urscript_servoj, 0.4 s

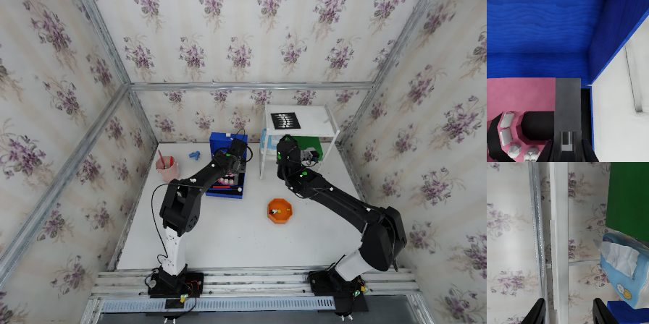R joints 37 92 76 2 48 99, 441 -125 328, 97 -20 -16, -16 2 -99, 40. L joints -29 118 97 -35 -11 -19, 476 80 126, 58 -9 -81, -12 -99 3, 21. Camera -119 65 882, 63 -2 -77, -1 -100 1
servoj([0.6431, 1.6025, 1.3222, 0.0360, 0.8322, 1.7338]) # right
rq_move(145) # right
servoj([-0.5015, 2.0573, 1.6970, -0.6150, -0.1948, -0.3329]) # left
rq_move(197) # left

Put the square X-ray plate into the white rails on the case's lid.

servoj([-0.5029, 2.0702, 1.7046, -0.6373, -0.2175, -0.3309]) # left
rq_move(255) # left
